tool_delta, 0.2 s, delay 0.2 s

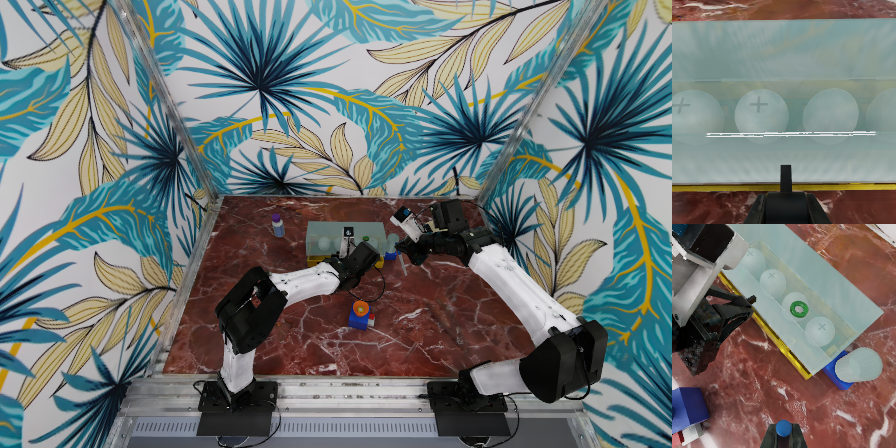R 190 665 447, -51 74 43, 67 3 74, 7. L 42 785 488, 0 65 76, 100 1 0, 20. Camera 889, 1 78 62, 100 -1 0

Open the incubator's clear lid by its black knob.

R438501482499464496496 L544499485499501499496
